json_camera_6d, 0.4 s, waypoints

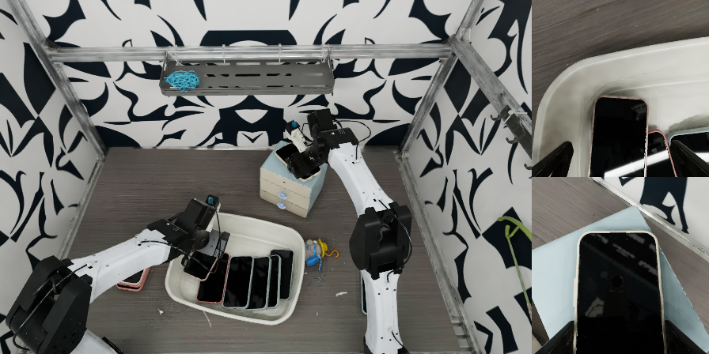R 106 -42 963, -26 16 95, 82 -47 31, 74. L -163 172 913, 13 15 98, 95 28 -17, 90. Camera 910, 0 -62 -78
{"right": {"position": [0.106, -0.042, 0.963], "rotation": [-0.503, -0.864, 0.011, 0.824, -0.475, 0.310], "gripper": 0.074}, "left": {"position": [-0.163, 0.172, 0.913], "rotation": [0.297, -0.949, 0.109, 0.946, 0.277, -0.167], "gripper": 0.090}}

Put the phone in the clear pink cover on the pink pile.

{"right": {"position": [0.103, -0.048, 0.959], "rotation": [-0.510, -0.860, -0.028, 0.810, -0.490, 0.323], "gripper": 0.034}, "left": {"position": [-0.167, 0.182, 0.918], "rotation": [0.302, -0.944, 0.134, 0.948, 0.283, -0.146], "gripper": 0.091}}
